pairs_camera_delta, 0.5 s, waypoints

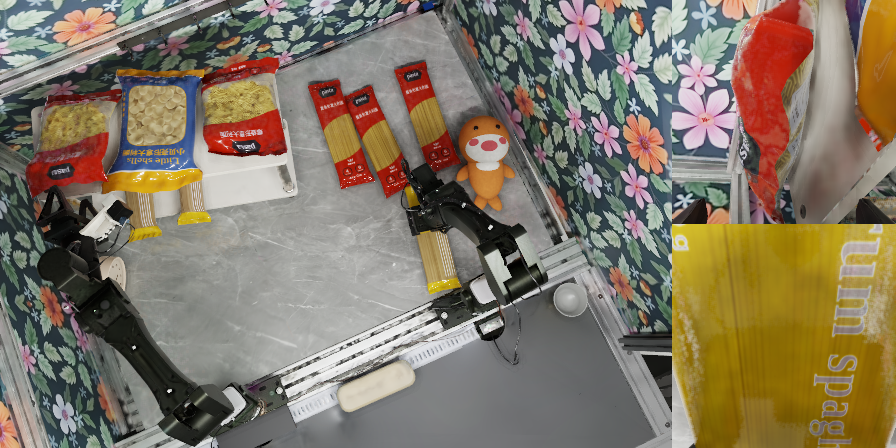R 235 -2 1537, 1 21 98, 98 -21 4, 72. L -505 -46 1158, -32 -87 38, 31 28 91, 80. Camera 1524, 0 -19 -98

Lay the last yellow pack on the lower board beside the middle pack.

R: position x=-63 y=+45 z=-29 rotation rx=-7.0 ry=+3.4 rz=+28.7 grip=-20 | L: position x=+95 y=+64 z=-9 rotation rx=-2.5 ry=+11.2 rz=+0.7 grip=-1
